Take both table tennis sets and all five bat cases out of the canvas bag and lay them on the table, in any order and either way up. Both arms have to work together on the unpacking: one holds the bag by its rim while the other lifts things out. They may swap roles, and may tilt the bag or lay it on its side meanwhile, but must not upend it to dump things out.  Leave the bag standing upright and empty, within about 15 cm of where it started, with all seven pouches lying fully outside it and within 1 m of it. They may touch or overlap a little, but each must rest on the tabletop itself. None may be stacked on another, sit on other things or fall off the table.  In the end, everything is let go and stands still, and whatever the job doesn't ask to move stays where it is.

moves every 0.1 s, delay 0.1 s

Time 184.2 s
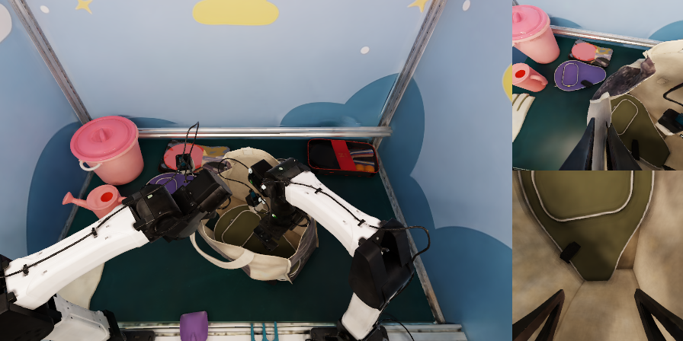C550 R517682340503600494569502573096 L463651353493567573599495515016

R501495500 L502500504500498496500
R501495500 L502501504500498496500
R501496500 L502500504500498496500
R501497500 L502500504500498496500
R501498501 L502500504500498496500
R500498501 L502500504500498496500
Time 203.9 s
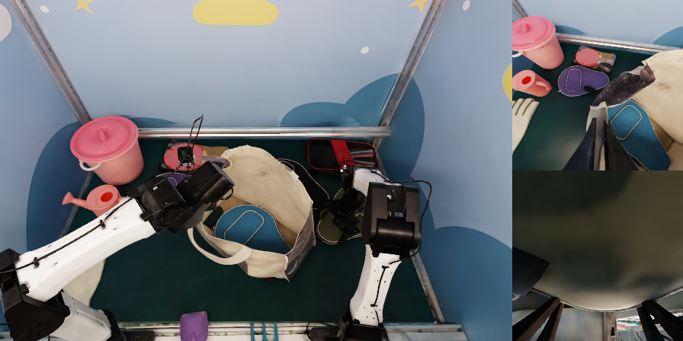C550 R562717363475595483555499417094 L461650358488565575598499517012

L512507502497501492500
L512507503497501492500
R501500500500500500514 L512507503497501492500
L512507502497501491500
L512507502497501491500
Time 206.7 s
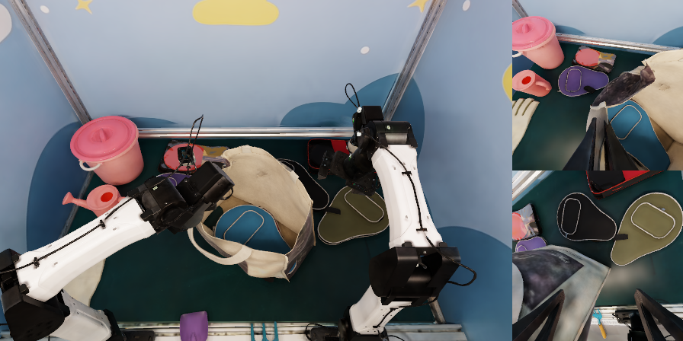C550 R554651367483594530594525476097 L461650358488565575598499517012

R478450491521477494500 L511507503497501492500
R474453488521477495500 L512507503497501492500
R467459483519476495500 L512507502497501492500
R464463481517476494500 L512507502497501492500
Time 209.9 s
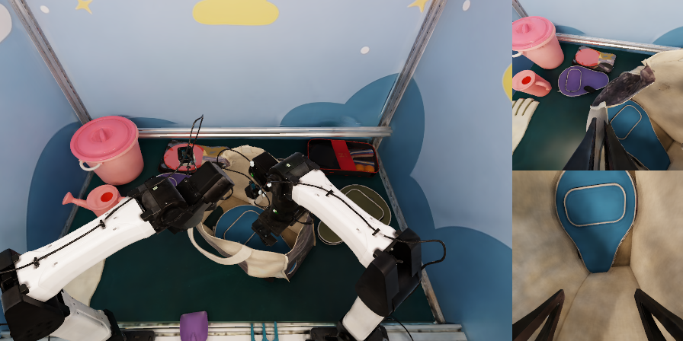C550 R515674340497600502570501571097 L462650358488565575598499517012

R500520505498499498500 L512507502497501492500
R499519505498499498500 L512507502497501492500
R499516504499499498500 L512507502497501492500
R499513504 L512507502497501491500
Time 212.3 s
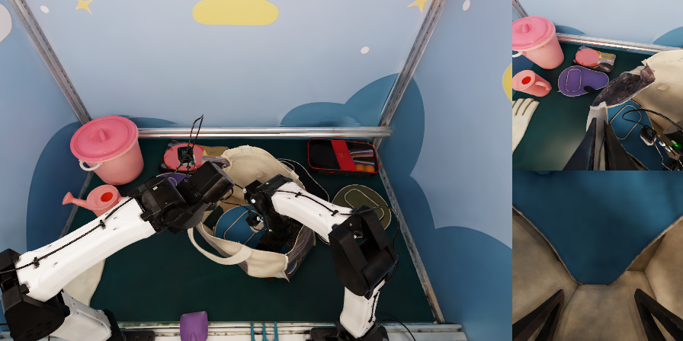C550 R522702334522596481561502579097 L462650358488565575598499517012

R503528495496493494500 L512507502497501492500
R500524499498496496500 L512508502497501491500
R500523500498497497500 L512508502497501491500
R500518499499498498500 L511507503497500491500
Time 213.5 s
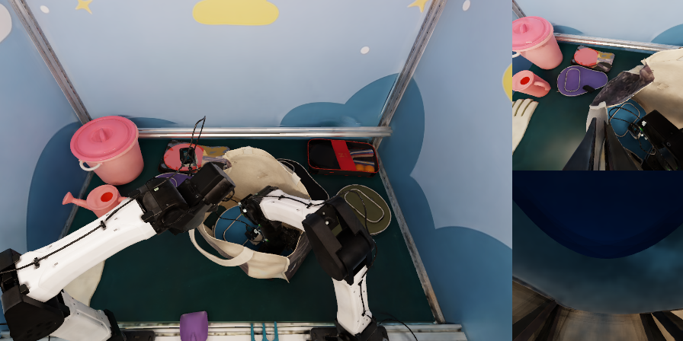C550 R522712335528593476560502580097 L463650357489565575599499516012

R488504517504505504500 L508507504497499491500
R488504516504506504500 L508507504497499491500
R487505518504506504500 L508507504497499491500
R487505518504507504500 L508507504497499491500
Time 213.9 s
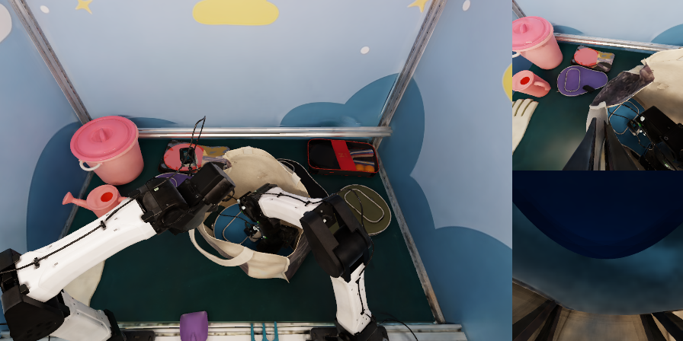C550 R521713337527593476562502579097 L463650357489565575599499516012

R487505517504506504500 L508507504497499491500
R489504515504505504500 L508507504497499491500
R490504513504504503500 L508507504497499491500
R490504512504504503500 L508507504497499491500
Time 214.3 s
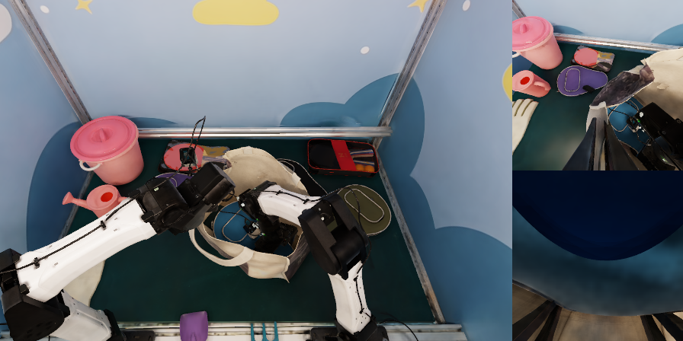C550 R520713338526593476563502577097 L463650357489565575599499516012

R491504511504504503500 L508507504497499491500
R491504511504503503500 L508507504497499491500
R491503511504503503500 L508507504497499491500
R491503510504503503500 L508507504497499491500
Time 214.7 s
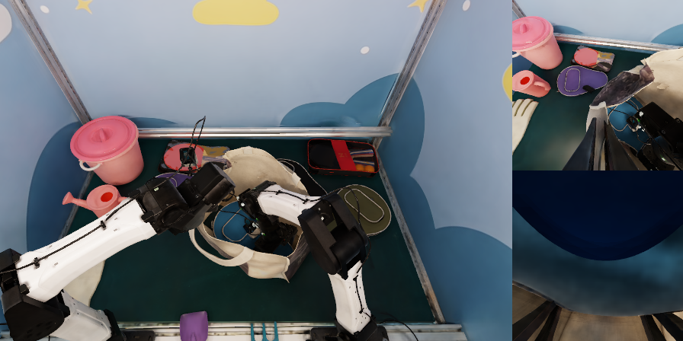C550 R520713339526594476564502577097 L463650357489565575599499516012

R491503510504503503500 L508507504497499491500
R491503510503503503500 L508507504497499491500
R491503510503503503500 L508507504497499491500
R492503510503503503500 L508507504497499491500
R492503510503503503500 L508507504497499491500
R492503510503502503500 L508507504497499491500
R491503510503502503500 L508507504497499491500
R492503510503502503500 L508507504497499491500
R492503510503502503500 L508507504497499491500
R492503510503503503500 L508507504497499491500
R492503510503502503500 L508507504497499491500
R492503510503502503500 L508507504497499491500
R492503510503502503500 L508507504497499491500
R492503510503502503500 L508507504497499491500
R492503510503502503500 L508507504497499491500
R492503509503502503500 L508507504497499491500
R493503507503502503500 L508507504497499491500
R494502506503502502500 L508507504497499491500
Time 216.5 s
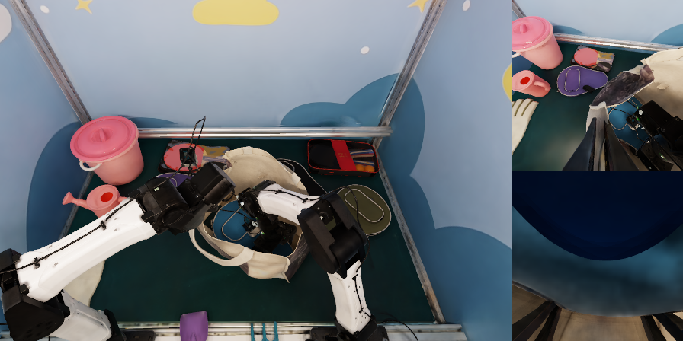C550 R519713340526594476564502576097 L463650357489565575599499516012

R494502506503502502500 L508507504497499491500
R495502506502502502463 L508507504497499491500
R495502505502502502463 L508507504497499491500
R495502506503502502466 L508507504497499491500
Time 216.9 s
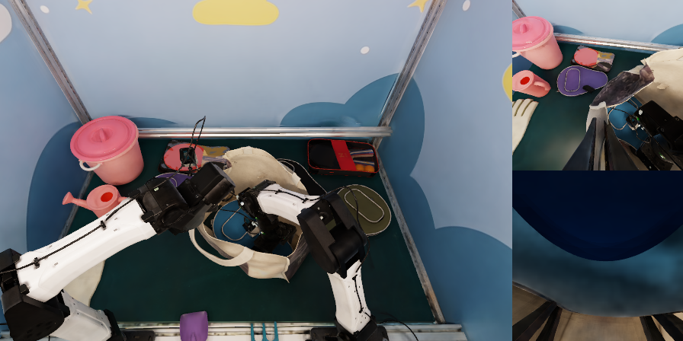C550 R519713340525594476565502576094 L463650357489565575599499516012

R495502506503502502467 L508507504497499491500
R495502506503502502467 L508507504497499491500
R495487497505504505490 L508507504497499491500
R494473489508506508490 L508507504497499491500
R494458484513508512490 L508507504497499491500
R493445482516508514490 L508507504497499491500
R493439480517507515490 L508507504497499491500
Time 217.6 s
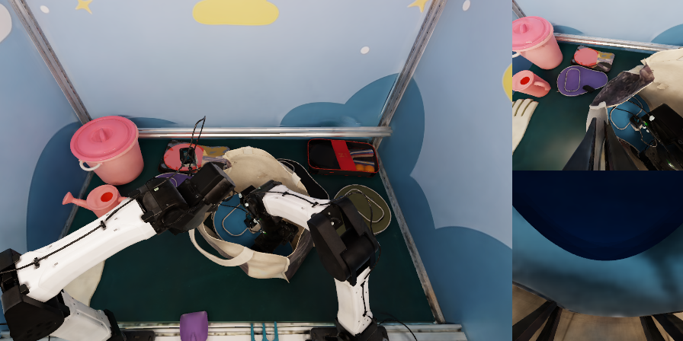C550 R518706339515598487570499571094 L463650357489565575599499516012

R493442479516505515490 L508507504497499491500
R495447478516505514490 L508507504497499491500
R497449479516505514490 L508507504497499491500
R499452484514504507490 L508507504497499491500
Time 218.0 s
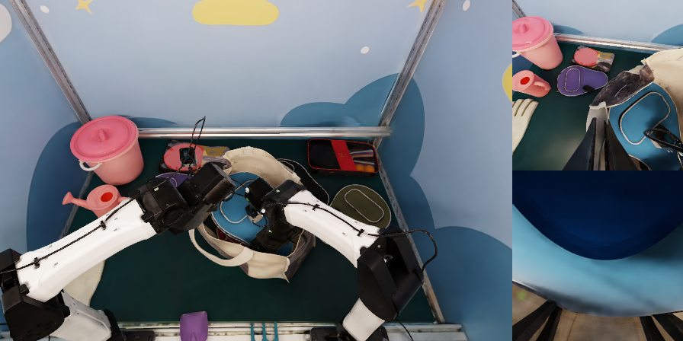C550 R515688336498600507574497567094 L462650357489565575599499516012

R501454489513503501490 L508507504497499491500
R504456493511503495490 L508507504497499491500
R507455496512503492490 L508507504497499491500
R510466496509503493490 L508507504497499491500
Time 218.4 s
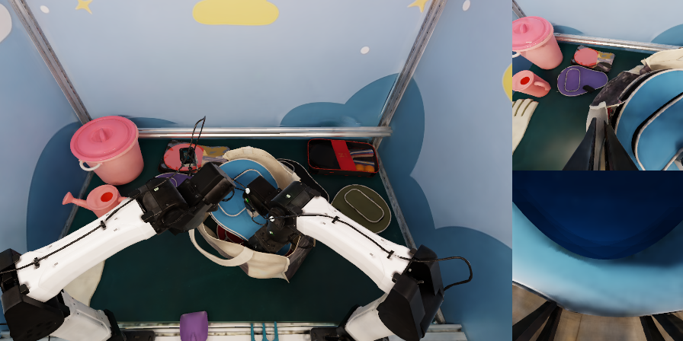C550 R513675335496598519576491564094 L462650357489565575599499516012

R512480494505502493490 L508507504497499491500
R513492493502501494490 L508507504497499491500
R510493493502500496490 L509507504497499491500
R507493494502499497490 L508507504497499491500
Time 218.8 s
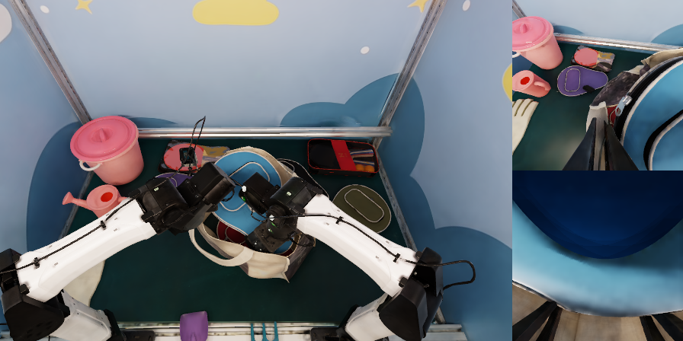C550 R514672335500598522578486561094 L462650357488565575599499516012

R506493495 L508507504497499491500
R505493495 L509507504497499491500
R505493495 L508507504497499491500
R505493495 L509507504497499491500
R505493495 L509507504497499491500
R505493495 L509507504497499491500
R505493495 L509507504497499491500
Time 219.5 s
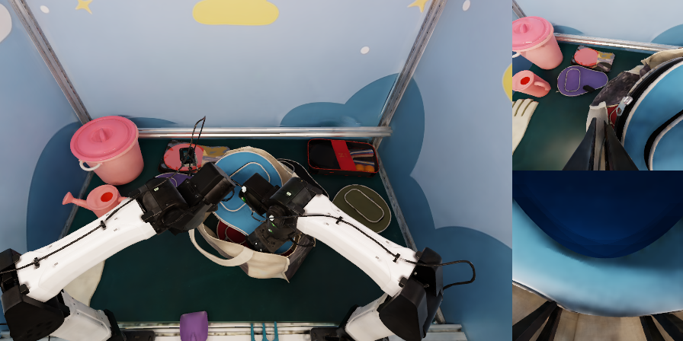C550 R515672334501597522577485561094 L462650357488565575599499516012

R504493495 L509507504497499491500
R503493496 L509507504497499491500
R502494497 L509507504497499491500
R501495497 L509507504497499491500
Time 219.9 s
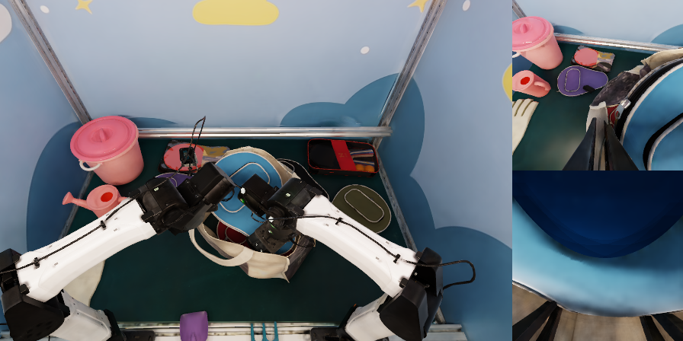C550 R515671334503597524577483562094 L462650357488565575599499516012

R501495497 L509507504497499491500
R501495497 L509507504497499491500
R501495497 L508507504497499491500
R501495497 L509507504497499491500
R501496497 L509507504497499491500
R500497497 L509507504497499491500
R499499497 L509507504497499491500
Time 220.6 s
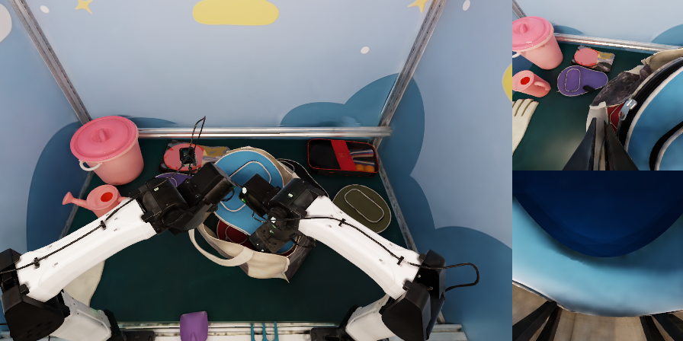C550 R515670335502597526577482561094 L462650357488565575599499516012

R499500496 L509507504497499491500
R499500496 L509507504497499491500
R501477498501505505490 L509507504497499491500
R503454501504511510490 L509507504497499491500
R504435501510513513490 L509507504497499491500
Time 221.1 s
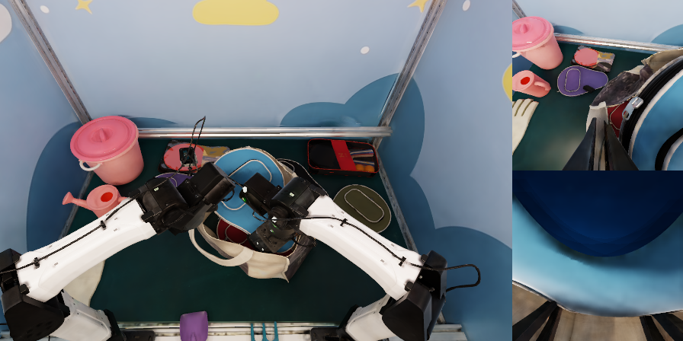C550 R514665335499596528579484559094 L462650357488565575599499516012

R510431500512514511490 L509507504497499491500
R516433497515511509490 L508507504497499491500
R513427502521506511490 L508507504497499492500
R519437501521504510490 L508507504497499492500
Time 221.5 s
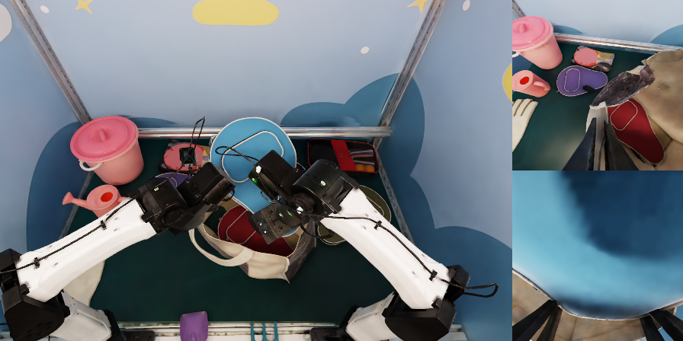C550 R516641335488589543586488549094 L463650357489565575599499516012

R525449503519504508490 L508507504497499492500
R533471503512509506490 L508507504497499492500
R539485503507513505490 L508507504497499492500
R541495504502516505490 L508507504497499492500
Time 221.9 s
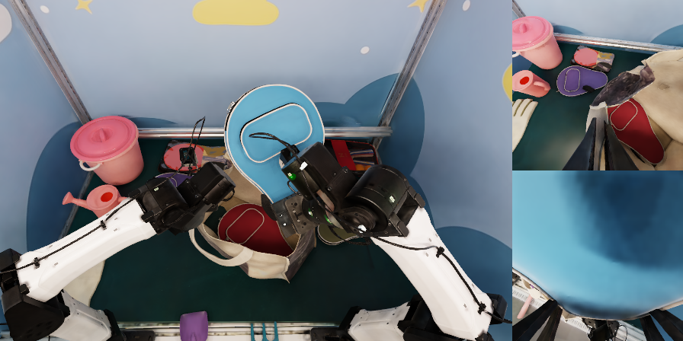C550 R526627333482580558590490542093 L463650357489565575599499516012

R540503503500516505490 L508507504497499492500
R538508502498515505490 L508507504497499492500
R537510500497514507490 L508507504497499492500
R535512500498515509490 L508507504497499491500
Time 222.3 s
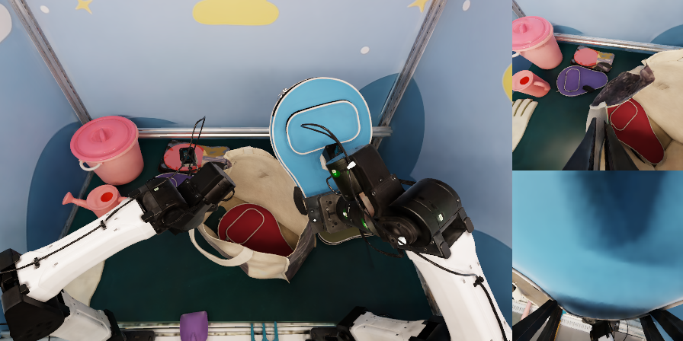C550 R543626331490578561597495522093 L463650357489565575599499516012

R534514500498515510490 L508507504497499492500
R520512503499510508490 L508507504497499492500
R514514506497510509490 L508507504497499492500
R511518508495510510490 L508507504497499492500
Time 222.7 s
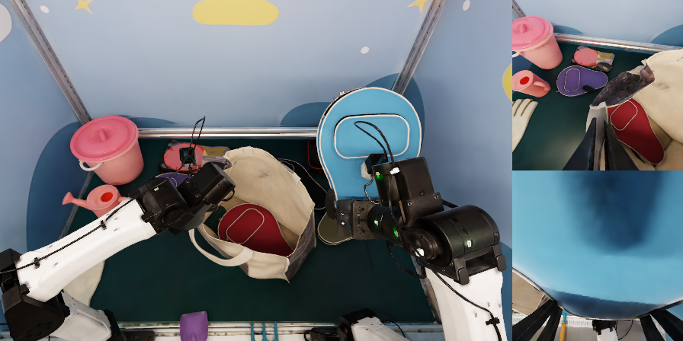C550 R555629327495579561600503503093 L463650357489565575599499516012

R511527509491515511490 L508507504497499492500
R506533509490516512490 L508507504497499492500
R499536508490516512490 L508507504497499492500
R497538508490519513490 L508507504497499491500
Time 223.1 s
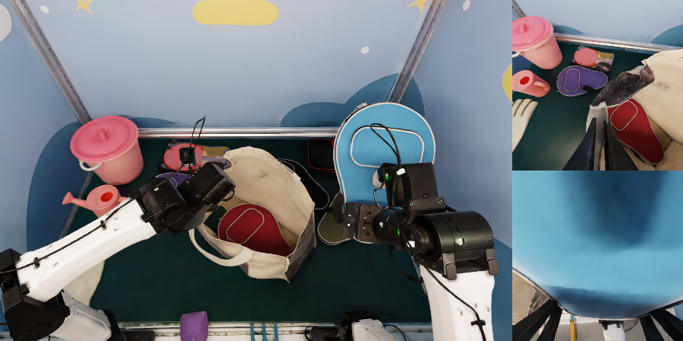C550 R558639326498586551598511485093 L463650357489565575599499516012

R497538509490522513490 L508507504497499492500
R497537508491524512490 L508507504497499492500
R497538508491524512490 L508507504497499492500
R497539508491524512490 L508507504497499492500
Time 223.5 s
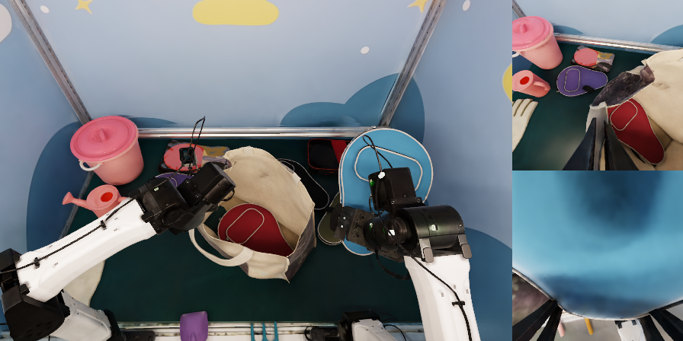C550 R558651324499592538591516463093 L463650357489565575599499516012

R497539508490524512490 L508507504497499492500
R497539507490524512490 L508507504497499492500
R497540507490525512490 L508507504497499492500
R497542506489525512490 L508507504497499491500
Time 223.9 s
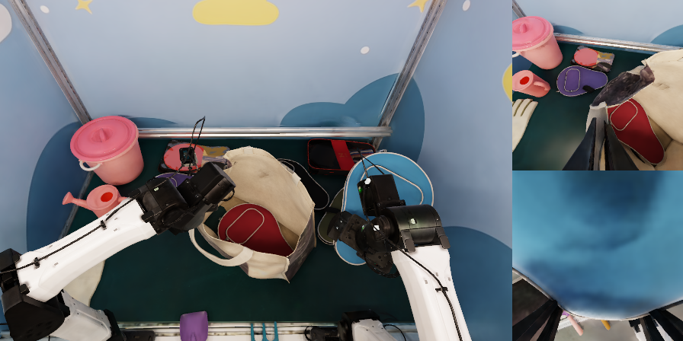C550 R558663323498596527579518442093 L463650357489565575599499516012

R497542506488525512490 L508507504497499491500
R497542505488524512490 L508507504497499492500
R497543505488524512490 L508507504497499492500
R497543503488524512490 L508507504497499491500
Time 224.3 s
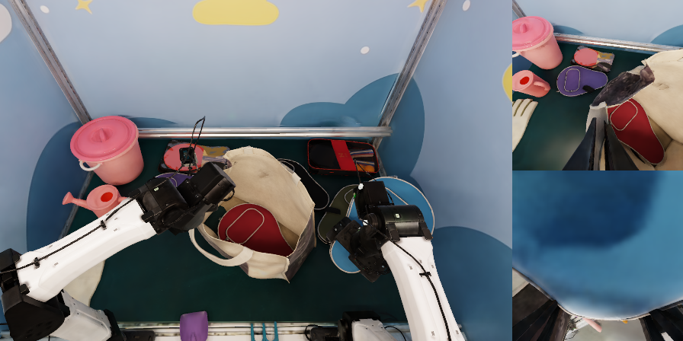C550 R557675322493599515561516423093 L463650357489565575599499516012

R496543503488524512490 L508507504497499492500
R496543502488524512490 L508507504497499492500
R496544501487524512490 L508507504497499491500
R497544501487524512490 L508507504497499491500
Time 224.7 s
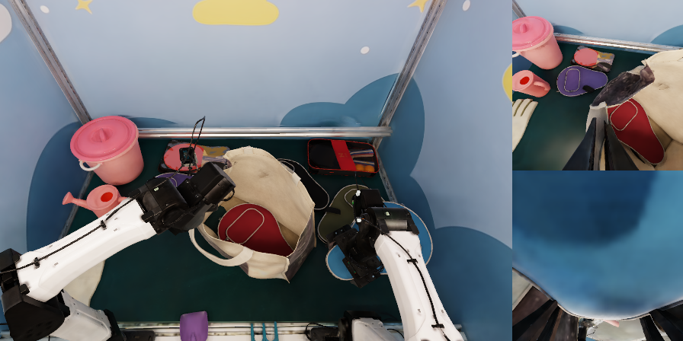C550 R557687322486599505540510409093 L463650357489565575599499516012

R497544500487524512490 L508507504497499492500
R496543499487524512490 L508507504497499492500
R496542500491517510490 L508507504497499492500
R496540501494511508490 L508507504497499492500
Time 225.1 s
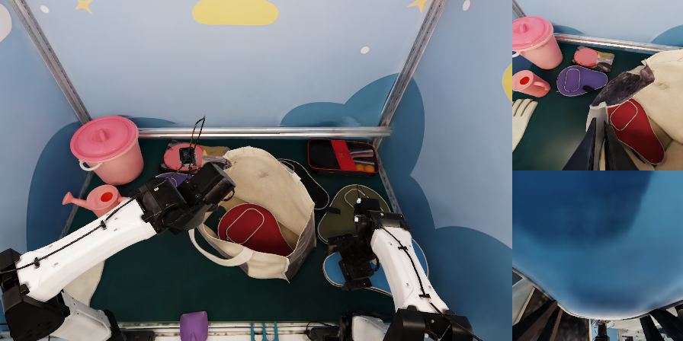C550 R557699321476597496519501402093 L463650357489565575599499516012

R497529501497506505490 L508507504497499491500
R498527501498504505490 L508507504497499492500
R499525500499503504490 L508507504497499492500
R499528497498502504490 L508507504497499491500
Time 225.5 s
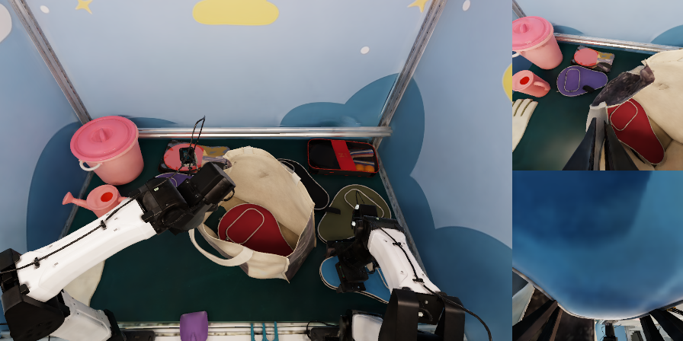C550 R556706323473596497515501401093 L463650357489565575599499516012

R499522496497501504490 L508507504497499492500
R499519497498501504490 L508507504497499492500
R499517496498501503490 L508507504497499491500
R498518494497500503490 L508507504497499492500
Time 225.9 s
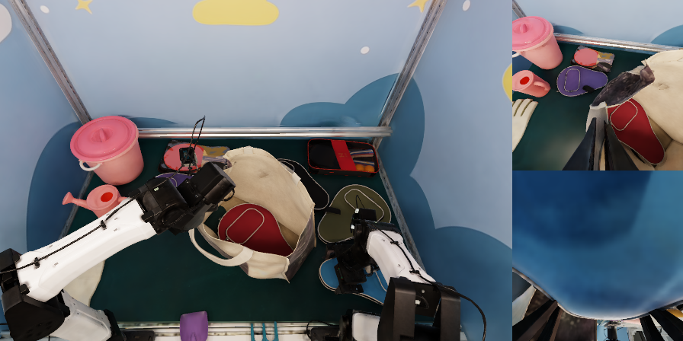C550 R557710323472596498514502401093 L463650357489565575599499516012

R498518493496500503490 L508507504497499492500
R498518493496500504490 L508507504497499491500
R498518492496500504490 L508507504497500492500
R498516492496500504490 L508507504497500491500
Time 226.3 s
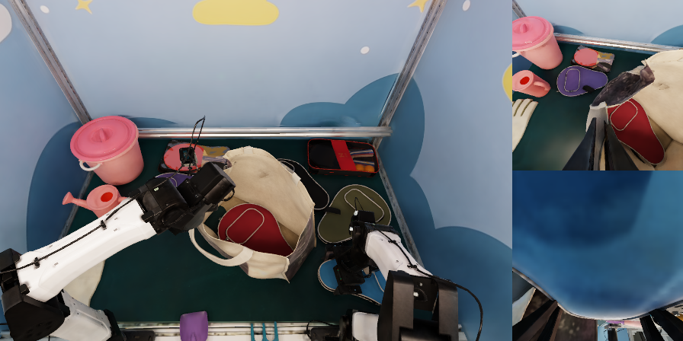C550 R556714323471596498514502401093 L463650357489565575599499516012

R498513492497500503490 L508507504497500492500
R498510492497500503490 L508507504497499492500
R498509491497500503490 L508507504497499492500
R498508490496500503490 L508507503497500492500
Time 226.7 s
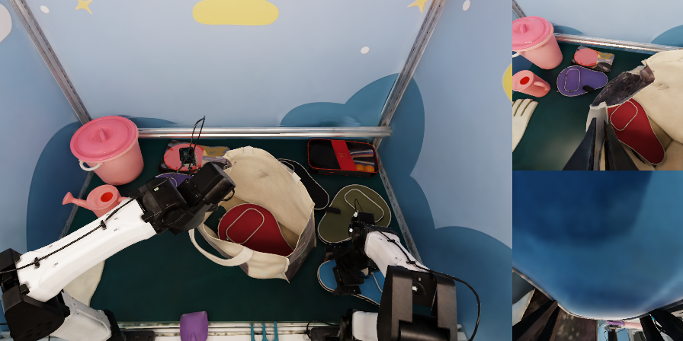C550 R556715324471596498514503401093 L463650357489565575599499516012

R498508490496500503490 L508507504497500491500
R498508489496500502490 L508507504497499492500
R498508489495501502490 L508507503497500492500
R498508489495501502490 L508507504497499492500
R498507490495501503490 L508507504497500491500
R498507490496500503490 L508507504497500491500
R498507490496500503490 L508507503497500492500
R498507490495501502490 L508507504497499492500
R498507489495501502490 L508507504497499492500
R498508490495501502490 L508507504497500492500
R498507490495500503490 L508507503497500492500
R498507490495500503490 L508507503497500491500
R498507490496501503490 L508507503497500492500
R498507490496501502490 L508507503497500492500
R498507490495501502490 L508507504497499492500
R498507490495501502490 L508507503497500492500
R498507490496500503490 L508507503497500492500
R498507490496500503490 L508507503497500491500
R498507490495501503490 L508507503497500492500
R498507490495501502490 L508507503497500492500
R498507490495501502490 L508507503497500492500
R498511490496501502490 L508507503497500491500
R498515490496500503490 L508507503497500491500
R498515489495500503514 L508507503497500492500
R498514489495500503505 L508507504497499492500
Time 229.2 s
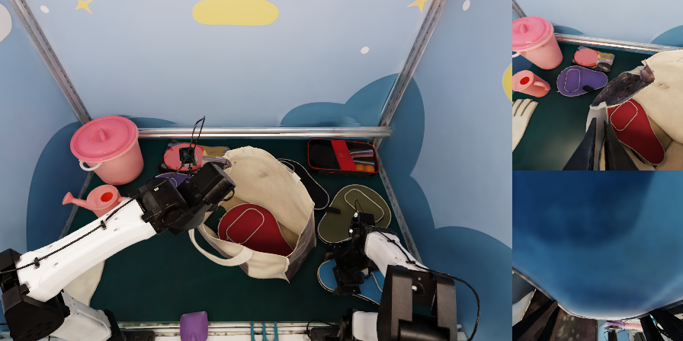C550 R557716324471596499514503401093 L462650358488565575599499516012

R498511489495500502500 L508507504497499492500
R498509489496501502500 L508507503497500492500
R498508489496501502500 L508507503497500491500
R497508488495501503500 L508507503497500491500
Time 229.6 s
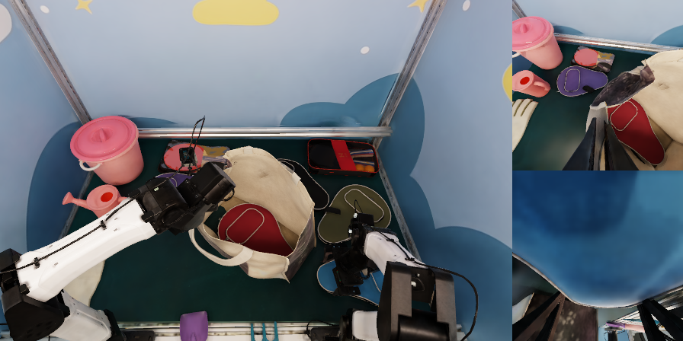C550 R557717324471596499514503401096 L462650358488565575599499516012

R489502488495501503500 L508507503497500492500
R482496487495501503500 L508507504497499492500
R481474487495501502500 L508507504497499492500
R484455487495502503500 L508507503497500492500
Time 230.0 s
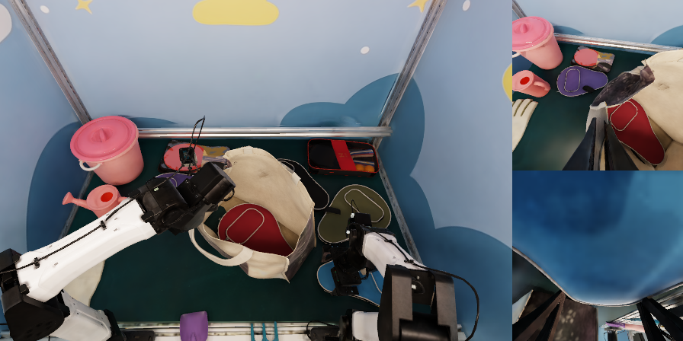C550 R554715324471596499516504401096 L462650358488565575599499516012

R493448491499497500500 L508507503497500492500
R499453490501490498500 L508507503497500491500
R502463486501484495500 L508507503497500492500
R505467487502481493500 L508507503497500492500
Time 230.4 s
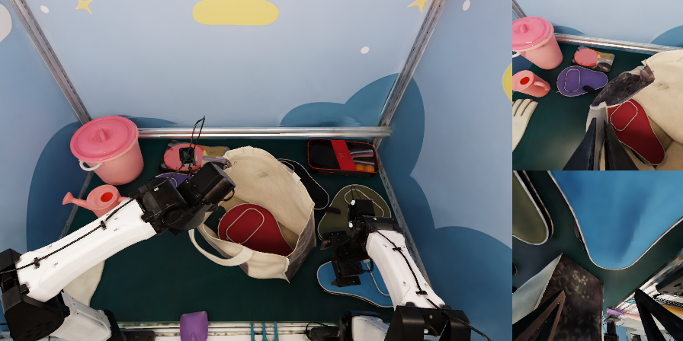C550 R552696327472596507521513403096 L462650358488565575599499516012

R508467491505479492500 L508507503497500492500
R510467494507478491500 L508507503497500492500
R511468496508477491500 L508507503497500492500
R511468498508477490500 L508507503497500492500
